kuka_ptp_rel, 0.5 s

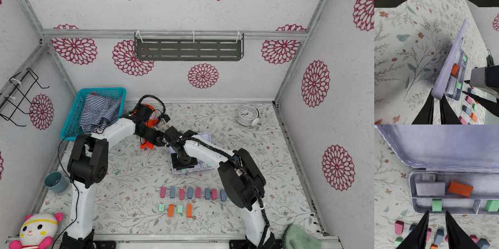R joints 40 118 90 -55 2 31, 321 -40 44, 13 4 -99, 17 -98 -1, 31. L joints -19 131 101 -41 44 12, 431 32 63, 1 -72 -69, -64 -53 55, 11. Camera -111 -50 875, 63 -1 -78, -1 -100 0

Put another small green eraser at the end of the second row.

R: PTP_REL {A1 0.13, A2 0.60, A3 -1.43, A4 2.19, A5 0.08, A6 0.14}
R: GRIP(32.2)
L: GRIP(5.9)
